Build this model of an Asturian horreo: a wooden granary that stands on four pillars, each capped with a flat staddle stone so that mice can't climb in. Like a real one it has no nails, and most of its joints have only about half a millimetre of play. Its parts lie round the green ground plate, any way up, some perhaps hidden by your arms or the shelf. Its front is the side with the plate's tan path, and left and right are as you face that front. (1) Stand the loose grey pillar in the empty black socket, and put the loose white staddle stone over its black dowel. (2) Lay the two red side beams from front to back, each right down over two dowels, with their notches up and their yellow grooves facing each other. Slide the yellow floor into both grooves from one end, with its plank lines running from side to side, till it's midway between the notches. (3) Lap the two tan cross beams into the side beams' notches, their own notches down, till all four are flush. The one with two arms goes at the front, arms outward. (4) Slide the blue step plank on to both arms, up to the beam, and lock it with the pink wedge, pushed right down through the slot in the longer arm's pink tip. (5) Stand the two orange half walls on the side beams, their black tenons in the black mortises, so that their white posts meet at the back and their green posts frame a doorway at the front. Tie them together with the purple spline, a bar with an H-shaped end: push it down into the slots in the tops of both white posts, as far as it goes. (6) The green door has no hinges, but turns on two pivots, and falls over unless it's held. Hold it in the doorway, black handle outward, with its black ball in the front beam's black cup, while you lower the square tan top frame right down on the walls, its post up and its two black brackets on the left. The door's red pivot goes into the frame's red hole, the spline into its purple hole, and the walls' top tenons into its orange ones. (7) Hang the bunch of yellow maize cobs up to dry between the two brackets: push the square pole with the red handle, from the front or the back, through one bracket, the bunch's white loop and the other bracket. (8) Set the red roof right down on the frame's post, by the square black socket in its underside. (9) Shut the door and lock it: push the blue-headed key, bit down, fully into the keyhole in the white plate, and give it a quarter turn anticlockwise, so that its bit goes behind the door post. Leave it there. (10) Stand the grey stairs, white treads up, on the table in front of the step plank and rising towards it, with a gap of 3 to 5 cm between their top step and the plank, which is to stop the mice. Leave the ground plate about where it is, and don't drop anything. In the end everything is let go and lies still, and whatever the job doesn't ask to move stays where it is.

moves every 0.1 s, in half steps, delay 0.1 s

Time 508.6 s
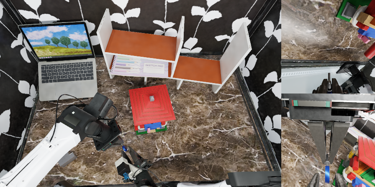C560 R488664283446515583574462555026 L484668290547588492576464554008

hold
R498498502498500502475
R500498500498500500475
R500498500500500500486
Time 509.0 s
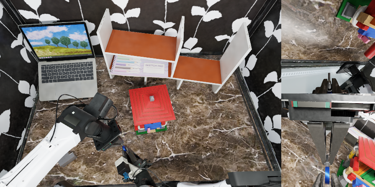C560 R488664283446515583574462555005 L484668290547588492576464554008

hold
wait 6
L498500500500500502514
L498500500500500502512
L498500500500500502510
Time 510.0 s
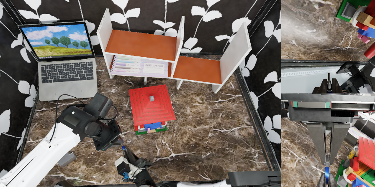C560 R488664283446515583574462555005 L484668290547588492576464554019

hold
hold
hold
L494490500
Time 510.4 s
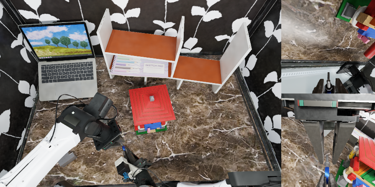C560 R488664283446515583574462555005 L484668290547588492576464554019

L488480501
L474456501
L460440500
L466454494
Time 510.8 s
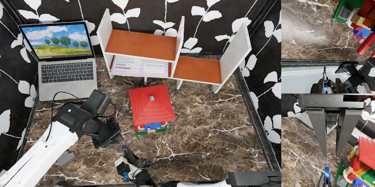C560 R488664283446515583574462555006 L482661293548588495575462554019

L479478485494504502500
L491502477492506502500
L495506484492504500500
L497504490496504500500
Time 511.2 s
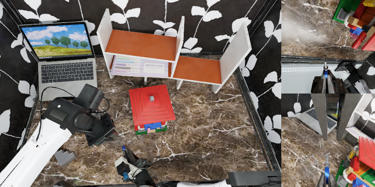C560 R488664283446515583574462555006 L480658292547588495576463554019

L498504492
L498504492
L500504494
L500504496
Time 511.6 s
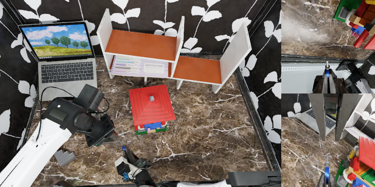C560 R488664283446515583574462555006 L479658291547588493576464553019

L500504498
L498504498
L498504498
L500504498
